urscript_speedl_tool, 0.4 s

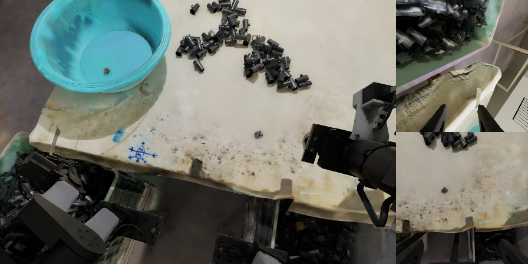R 263 397 109, 13 89 45, 97 -1 -26, 92. L -457 683 128, -57 70 43, -71 -69 18, 39. Camera 700, 0 94 33, 100 0 0

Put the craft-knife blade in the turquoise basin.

speedl(in_tool([0.000, 0.000, 0.000, 0.00, 0.00, 0.00]), a=5) # right
rq_move(0) # right
speedl(in_tool([0.003, -0.018, 0.013, -0.18, -0.01, 0.03]), a=5) # left
rq_move(147) # left
